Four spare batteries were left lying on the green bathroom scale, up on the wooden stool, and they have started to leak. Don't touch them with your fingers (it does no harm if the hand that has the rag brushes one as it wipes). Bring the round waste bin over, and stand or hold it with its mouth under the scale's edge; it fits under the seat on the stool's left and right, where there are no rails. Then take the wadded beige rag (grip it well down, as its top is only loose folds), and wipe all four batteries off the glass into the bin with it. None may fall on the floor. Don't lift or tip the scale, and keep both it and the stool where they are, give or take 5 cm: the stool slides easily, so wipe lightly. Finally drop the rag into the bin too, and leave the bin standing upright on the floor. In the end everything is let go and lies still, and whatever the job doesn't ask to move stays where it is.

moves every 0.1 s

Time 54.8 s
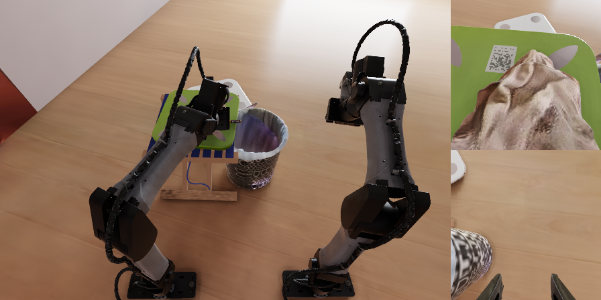C551 R584632386501582557599506489047 L490632395495560580600502504075

L540506494497499500500
L538506493496498500500
L539506493496501500500
L539507493496503500500
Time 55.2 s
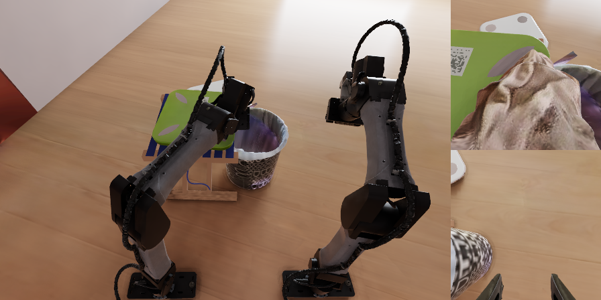C551 R584632386501582557599506489047 L503633395498560580600501502075

L539506493496506501500
L542506493496508501500
L545508492496509501500
L546509491497510501500
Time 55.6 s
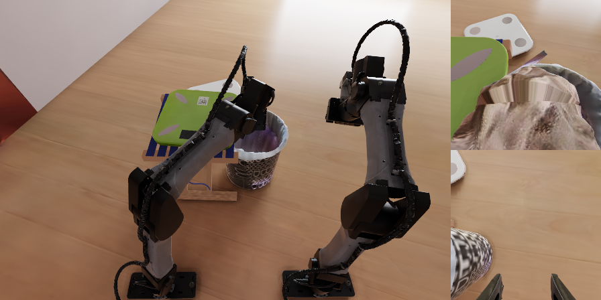C551 R584632386501582557599506489047 L518633395503560580600502494075

L540510492497509501500
L536511492496508500500
L521506495497505500500
L508497497
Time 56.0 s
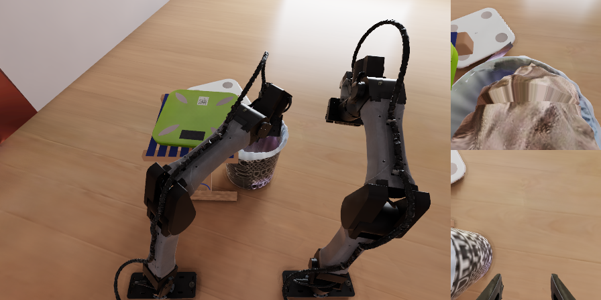C551 R584632386501582557599506489047 L530638394510563577599503485075

L500492497
L499492497
L498493497
L498494497
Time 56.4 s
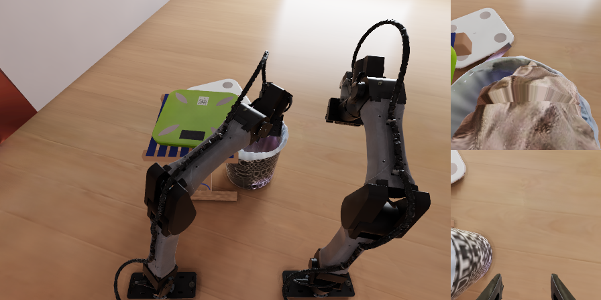C551 R584632386501582557599506489047 L530638393510563577599502485075

L498494497
L499495498
L499496498
L499496499
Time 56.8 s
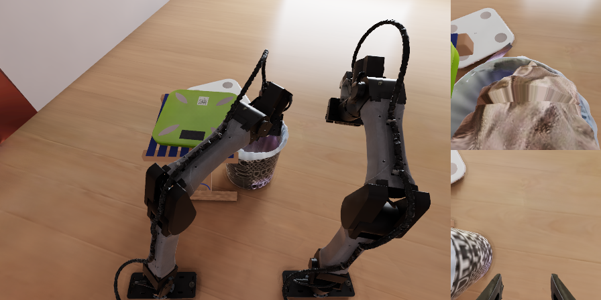C551 R584632386501582557599506489047 L529637393510564577599502485075

L499497500
L499497500
L500497499
L500498500
L500498500
L499498500
L500498500
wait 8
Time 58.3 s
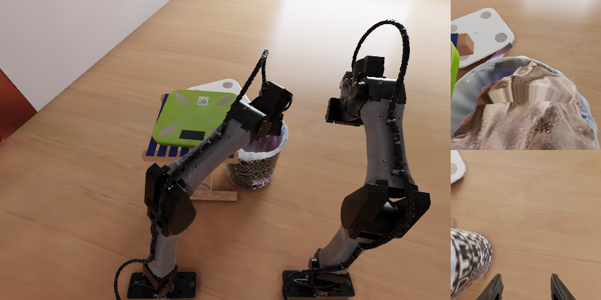C551 R584632386501582557599506489047 L529637393510564576599502485075

L500498500501500500518
L500498500501500500518
L500499500500500500512
hold
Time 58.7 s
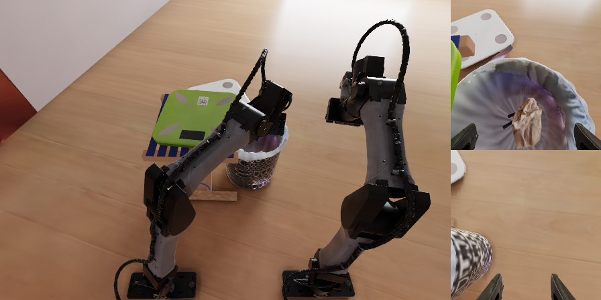C551 R584632386501582557599506489047 L529636393511563577599502485092

L500502500
hold
L498493494
L497484487
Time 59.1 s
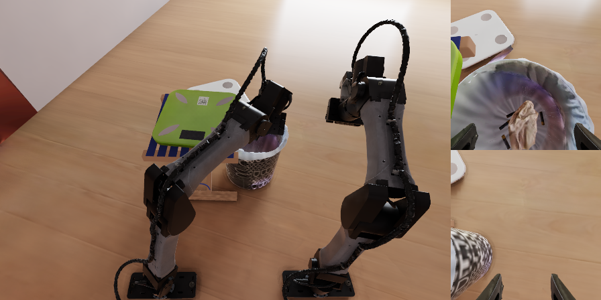C551 R584632386501582557599506489047 L529635393511563577599502485092

L494469476
L492460466
L489464467
L486475473498498503500
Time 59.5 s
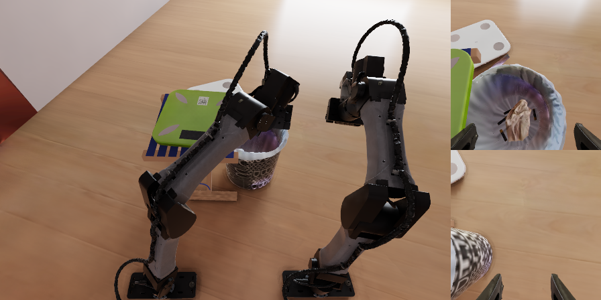C551 R584632386501582557599506489047 L530620385515560579598498483092

L486495483497497505500
L490509491496497506500
L493514496496498506500
L496512497497499504500
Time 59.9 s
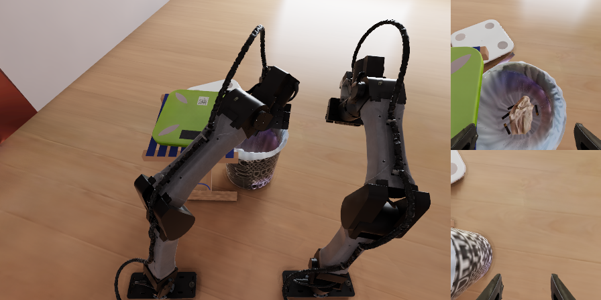C551 R584632386501582557599506489047 L528618382513561578599499484092

L497511498497499504500
L497510499497499503500
L498510499498499503500
L499508500498499502500
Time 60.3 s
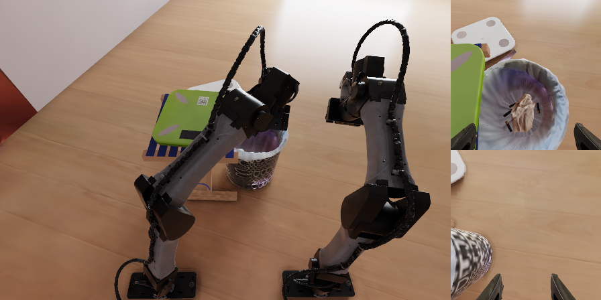C551 R584632386501582557599506489047 L527619382511562577599501485092

L500507500
L501503500
L501503501
L502502501
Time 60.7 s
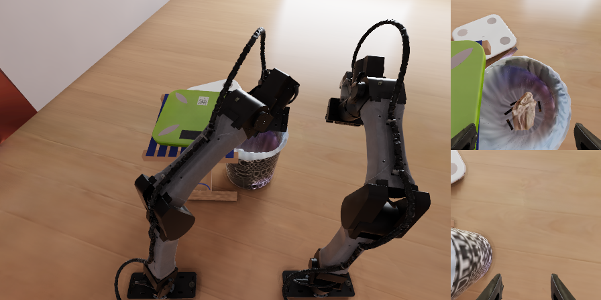C551 R584632386501582557599506489047 L527620381510563577599502485092

L502502501
L502502501
L502502501
L501502502
L501502502
L501501501
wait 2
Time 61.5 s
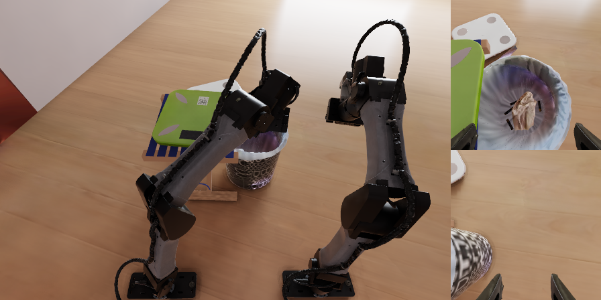C551 R584632386501582557599506489047 L527621382510563577599502485092

hold
hold
hold
hold
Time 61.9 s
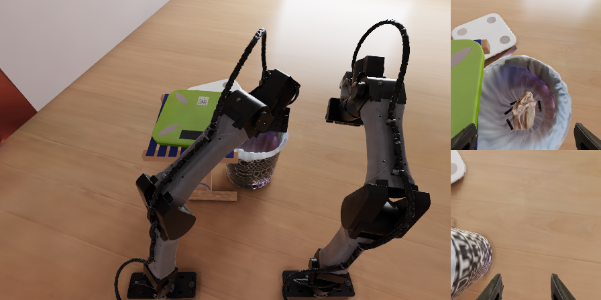C551 R584632386501582557599506489047 L527621382510563577599502485092

hold
hold
hold
hold
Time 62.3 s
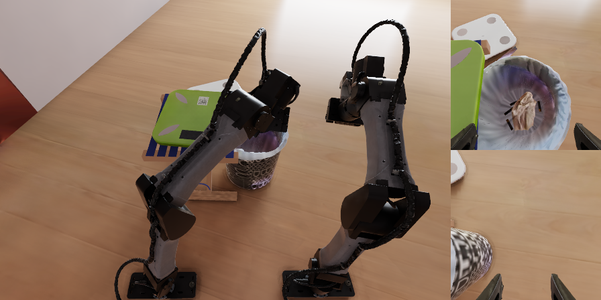C551 R584632386501582557599506489047 L527620382510563577599502485092

hold
hold
hold
hold
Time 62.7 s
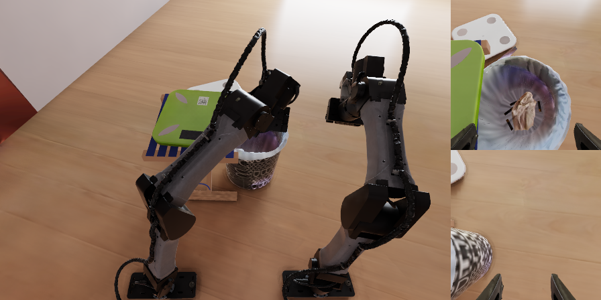C551 R584632386501582557599506489047 L527620382510563577599502485092

done
